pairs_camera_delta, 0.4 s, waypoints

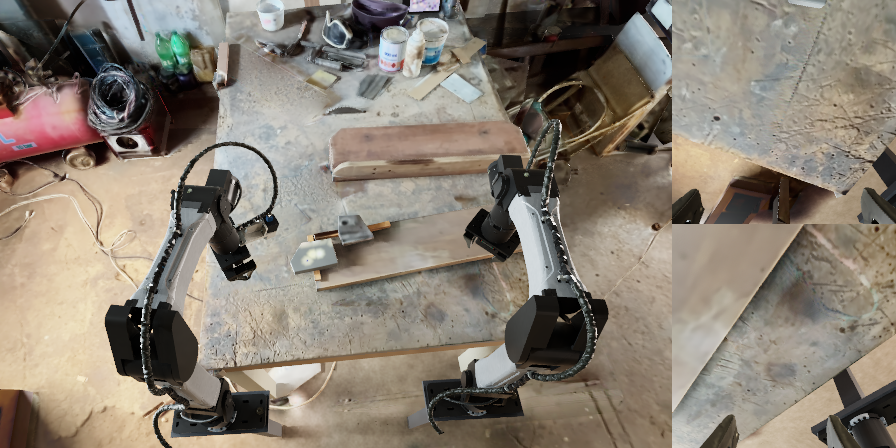R 323 59 866, 1 51 86, 76 56 -34, 53. L -222 81 884, 5 49 87, 51 74 -44, 93. Camera 975, -1 -50 -87

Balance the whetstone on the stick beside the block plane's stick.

R: position x=+0 y=+0 z=+0 grip=+1 | L: position x=-6 y=+9 z=-3 rotation rx=-1.4 ry=-2.3 rz=+0.1 grip=+1
